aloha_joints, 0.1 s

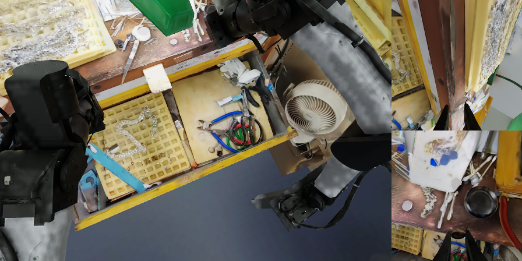R joints 11 108 126 -73 6 9, 448 -239 301, 59 1 -81, 1 -100 -1, 17. L joints -32 110 122 -53 -12 -103, 456 65 321, 75 -21 -62, 61 -12 78, 17. Camera 158 6 756, 25 -17 -95, -54 -84 1
[-0.558, 1.912, 2.127, -0.921, -0.216, -1.801, 0.18, 0.193, 1.879, 2.199, -1.280, 0.111, 0.153, 0.18]

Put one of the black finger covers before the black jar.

[-0.558, 1.912, 2.127, -0.921, -0.216, -1.801, 0.19, 0.181, 1.906, 2.186, -1.273, 0.114, 0.137, 0.03]
